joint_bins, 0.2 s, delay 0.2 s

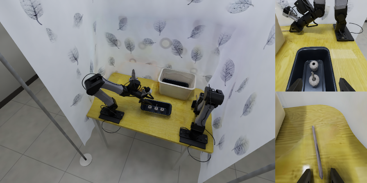R joints -5 99 12 55 0 -1, 338 -354 13, 84 -7 -53, -8 -100 1, 33. L joints -50 63 20 19 38 15, 125 31 145, 0 -94 -34, -100 0 0, 59. Camera -570 -74 998, 65 21 -73, 31 -95 0

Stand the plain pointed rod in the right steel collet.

128 127 128 127 128 128 88 128 128 128 128 128 128 167
